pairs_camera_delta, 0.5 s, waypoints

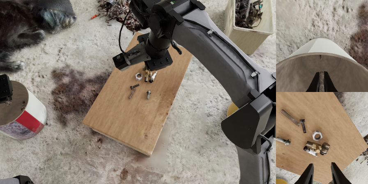R 34 -90 641, -14 26 95, -37 -91 20, 33. L -413 19 662, -6 29 96, 94 -32 15, 9. Camera 723, -1 -46 -89

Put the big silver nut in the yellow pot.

R: position x=-15 y=+12 z=+12 rotation rx=-2.7 ry=+0.4 rz=-4.0 grip=+1 | L: position x=-6 y=-8 z=+5 rotation rx=+4.4 ry=-1.3 rz=+1.4 grip=-5
